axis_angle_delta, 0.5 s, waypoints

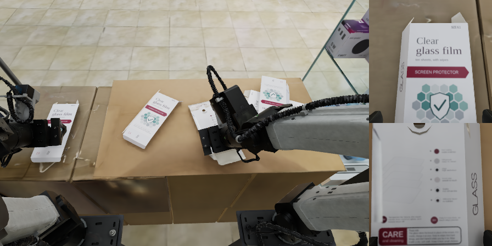R 240 -119 19, 48 11 -87, 25 -97 1, 94. L 256 364 54, 64 1 -77, 1 -100 -1, 93. Camera -82 4 550, 58 -3 -82, -4 -100 2

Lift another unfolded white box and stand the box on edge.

right position: 0.1 0.1 0.1; rotation: 0.35 -0.89 0.29 1.0; gripper: 9.4
left position: 0.5 -0.2 0.6; rotation: -0.78 0.52 -0.33 1.2; gripper: 9.4
